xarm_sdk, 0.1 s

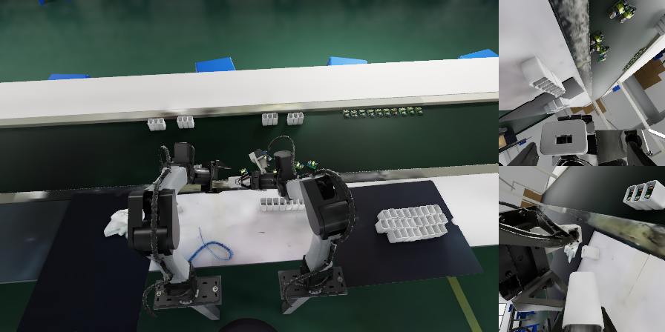R 335 15 160, 21 93 -29, 37 -36 -86, 23. L 349 59 170, 23 -79 -56, 88 -9 47, 72. Camera -157 8 984, 56 -3 -83, -7 -100 -1
right.set_servo_cartesian([335.2, 15.0, 160.4, -108.9, -24.6, -4.7])
right.set_gripper_position(208)
left.set_servo_cartesian([349.1, 58.7, 170.4, 139.9, 42.6, 54.7])
left.set_gripper_position(652)

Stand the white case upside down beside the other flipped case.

right.set_servo_cartesian([335.8, 15.3, 162.7, -108.7, -25.2, -5.0])
right.set_gripper_position(0)
left.set_servo_cartesian([339.9, 46.8, 159.7, 141.8, 47.0, 55.0])
left.set_gripper_position(662)
